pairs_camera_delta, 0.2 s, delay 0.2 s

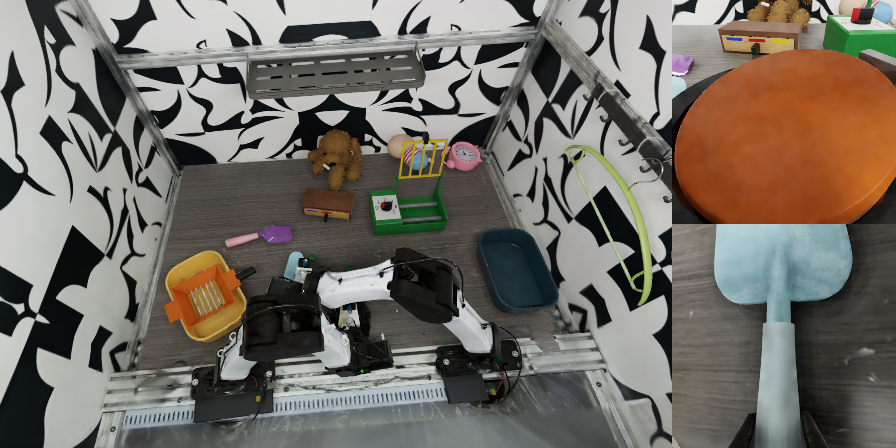R -109 220 964, -24 22 95, 97 10 22, 23. L 32 211 945, -1 -65 76, 100 -3 -1, 62. Camera 940, -2 -56 -83

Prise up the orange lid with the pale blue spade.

R: position x=-1 y=-3 z=-2 rotation rx=+0.2 ry=-0.2 rz=+0.2 grip=+27 | L: position x=+0 y=+0 z=+0 grip=-41
